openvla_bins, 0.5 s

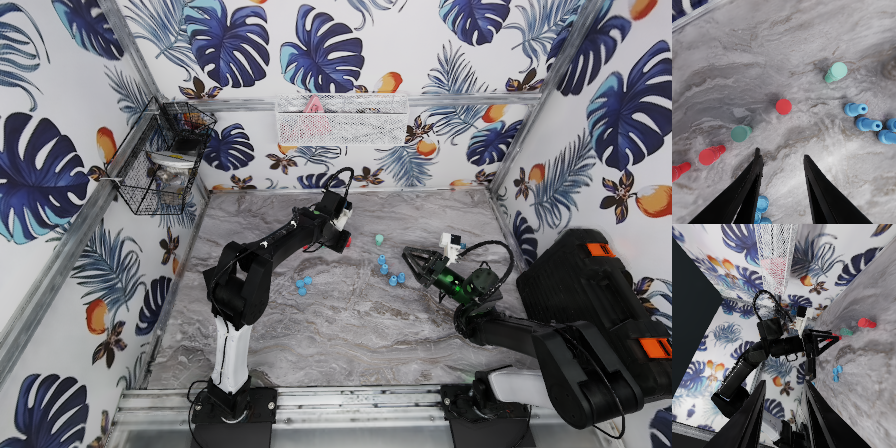R 182 76 773, -78 -55 31, 7 41 91, 40. L 5 55 957, 26 24 93, 86 38 -34, 45. Camera 881, -2 -63 -77

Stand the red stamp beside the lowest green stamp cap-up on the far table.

128 128 128 128 128 128 109 128 127 127 129 128 128 126
